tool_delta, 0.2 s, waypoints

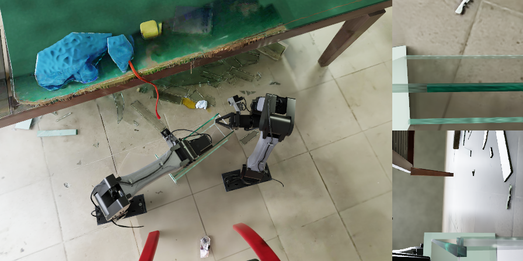R 99 1016 294, -99 11 5, 12 99 9, 12. L -65 986 147, -17 96 20, 79 1 62, 33. Camera 1160, 0 97 24, 100 0 0

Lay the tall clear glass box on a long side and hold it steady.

R497503501499499501497 L501499500500501501499
